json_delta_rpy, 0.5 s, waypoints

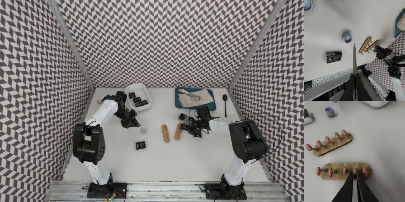R 359 -124 29, 23 65 -72, 94 -35 -2, 10. L 314 155 137, -9 -60 -79, 52 -71 48, 8. Camera -105 64 884, 63 1 -78, 1 -100 -1

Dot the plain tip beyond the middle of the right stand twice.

{"right": {"position": {"x": 1.3, "y": 2.1, "z": 0.9}, "rotation": {"roll": 0.2, "pitch": -0.3, "yaw": 0.7}, "grip": 0.07}, "left": {"position": {"x": 0.1, "y": 0.0, "z": 0.0}, "rotation": {"roll": 0.0, "pitch": 0.0, "yaw": -0.1}, "grip": 0.00}}
